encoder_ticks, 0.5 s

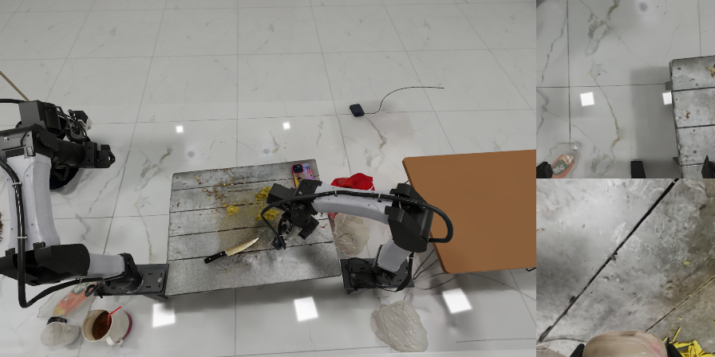R joints 63 98 69 -62 1 -72, 139 -140 74, 1 -1 -100, 70 71 -1, 47. L joints 13 78 98 -84 6 12, 278 446 303, 46 0 -89, 0 -100 0, 92. Camera -182 -33 956, 51 -1 -86, -3 -100 0
2759,3158,2831,1339,2061,1223,47,2194,2936,3165,1094,2120,2184,92

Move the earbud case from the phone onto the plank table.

2845,3148,2776,1377,2054,996,41,2194,2936,3165,1094,2120,2184,92
